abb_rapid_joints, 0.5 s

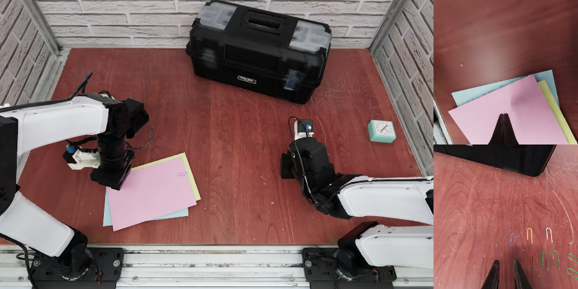R joints 32 72 11 21 24 19, 277 -215 41, 81 1 -59, 2 -100 1, 18. L joints -23 91 50 -63 -7 -103, 181 246 41, -19 20 -96, 96 -18 -22, 0. Camera -118 -6 707, 53 0 -85, 0 -100 0
T_ROB_R: MoveAbsJ [32.0,72.2,10.7,20.9,24.4,18.6], vmax, fine, tool0;
T_ROB_R: g_MoveTo 18.1;
T_ROB_L: MoveAbsJ [-22.8,90.5,49.9,-63.4,-7.2,-102.7], vmax, fine, tool0;
T_ROB_L: g_MoveTo 0.0;

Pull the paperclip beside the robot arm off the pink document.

T_ROB_R: MoveAbsJ [33.3,84.1,15.7,33.9,1.4,3.6], vmax, fine, tool0;
T_ROB_R: g_MoveTo 16.8;
